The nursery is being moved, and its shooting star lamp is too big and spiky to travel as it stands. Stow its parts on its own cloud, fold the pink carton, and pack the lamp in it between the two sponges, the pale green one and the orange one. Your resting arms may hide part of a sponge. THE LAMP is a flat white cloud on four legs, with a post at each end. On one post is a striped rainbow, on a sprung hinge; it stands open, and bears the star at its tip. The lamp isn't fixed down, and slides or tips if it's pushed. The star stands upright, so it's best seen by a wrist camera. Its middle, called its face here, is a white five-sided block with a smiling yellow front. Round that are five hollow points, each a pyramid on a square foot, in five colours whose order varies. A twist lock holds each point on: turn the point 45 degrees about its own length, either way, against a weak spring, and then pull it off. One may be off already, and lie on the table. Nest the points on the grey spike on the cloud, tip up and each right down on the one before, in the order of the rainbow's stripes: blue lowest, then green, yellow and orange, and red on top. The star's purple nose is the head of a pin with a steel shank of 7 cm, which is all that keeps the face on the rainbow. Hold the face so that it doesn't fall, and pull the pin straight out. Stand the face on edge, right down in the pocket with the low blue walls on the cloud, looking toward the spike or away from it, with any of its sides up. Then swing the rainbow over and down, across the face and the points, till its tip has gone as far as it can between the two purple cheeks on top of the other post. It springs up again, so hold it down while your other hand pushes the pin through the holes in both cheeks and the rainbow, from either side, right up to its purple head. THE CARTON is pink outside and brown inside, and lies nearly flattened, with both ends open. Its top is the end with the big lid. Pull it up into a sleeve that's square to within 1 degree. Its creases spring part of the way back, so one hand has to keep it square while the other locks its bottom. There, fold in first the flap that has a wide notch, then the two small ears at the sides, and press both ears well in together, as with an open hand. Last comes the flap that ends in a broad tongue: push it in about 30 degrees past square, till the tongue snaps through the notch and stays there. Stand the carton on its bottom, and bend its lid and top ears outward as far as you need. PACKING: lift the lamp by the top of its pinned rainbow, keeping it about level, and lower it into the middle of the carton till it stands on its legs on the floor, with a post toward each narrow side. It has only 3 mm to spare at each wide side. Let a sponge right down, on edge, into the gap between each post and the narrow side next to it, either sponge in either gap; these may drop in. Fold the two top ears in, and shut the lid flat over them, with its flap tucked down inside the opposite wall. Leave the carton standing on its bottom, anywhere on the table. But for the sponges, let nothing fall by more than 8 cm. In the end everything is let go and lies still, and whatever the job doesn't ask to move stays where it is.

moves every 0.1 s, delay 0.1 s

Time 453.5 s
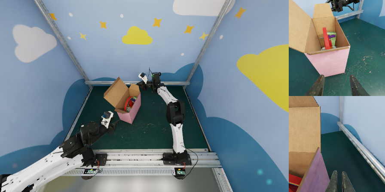C550 R485644404407525528530500596007 L455650323547534582586501450041

R496495480500499500500 L513473527509503494495
R493489469499499499500 L519466525502505498495
R491467464502501499500 L518465525496504501495
R491456464504506493500 L516475529491503505495
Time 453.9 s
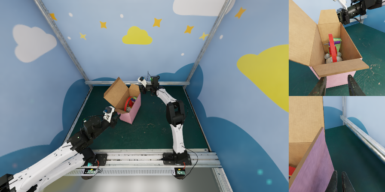C550 R482653397408530524528508596007 L458644333547532582587501450033

R493458465502512488500 L515491529486503508495
R492479463498513484500 L513512527483503511495
R488501457494513482500 L511527523480503512495
R488520462490513481500 L507539512478503513495
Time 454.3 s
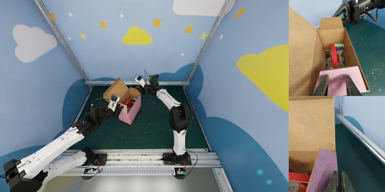C550 R480644388416540536540500592006 L463643344544548576586501449026

R495533472488515479500 L504544505477503513495
R504521488490513484500 L501530499483502510495
R512508496493511489500 L500514496489502506495
R513487500496508494500 L500493495494502503495
